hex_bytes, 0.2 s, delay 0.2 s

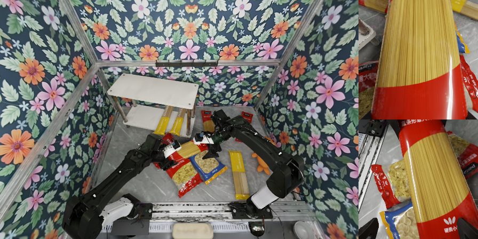R 113 691 358, -62 77 -14, -19 3 98, 94. L -38 732 334, 63 72 29, 42 1 -91, 73. Camera 897, -1 78 63, 100 1 0

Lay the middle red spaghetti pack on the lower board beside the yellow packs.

6C17907BE6FB7AFA1200076958676D98180E67CA60
